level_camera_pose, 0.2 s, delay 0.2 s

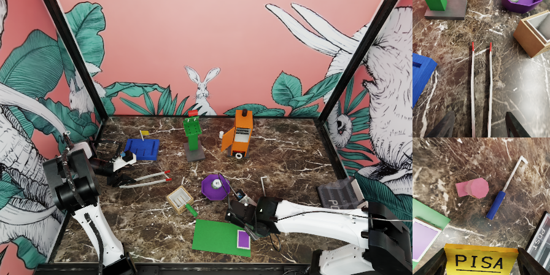R 204 788 296, 24 86 44, 75 -46 48, 80. L -288 817 481, 71 68 17, 26 -3 -97, 59. Camera 887, 1 77 64, 100 -2 0
R551697324524586544575454548080 L428704370571568517526497403059

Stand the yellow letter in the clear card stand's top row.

R569693330547570554579439510070 L428704370571568517526497403060
